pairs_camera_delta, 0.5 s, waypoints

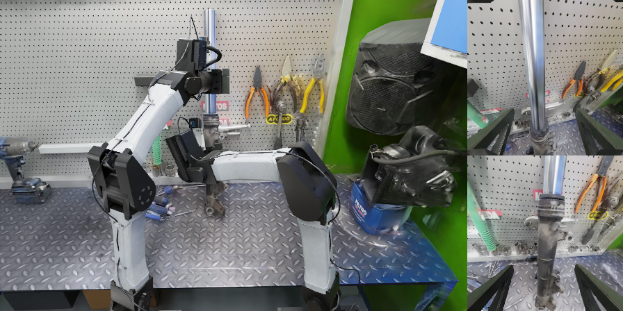R -93 -20 880, 10 -32 94, 99 -4 -12, 91. L -69 -228 850, 18 -29 94, 98 5 -17, 92. Camera 715, -1 -85 -52

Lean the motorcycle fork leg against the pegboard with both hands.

R: position x=+4 y=-21 z=-19 rotation rx=+2.5 ry=-1.0 rz=+3.9 grip=+1 | L: position x=-17 y=-26 z=-32 rotation rx=+5.7 ry=-3.1 rz=-2.2 grip=+1
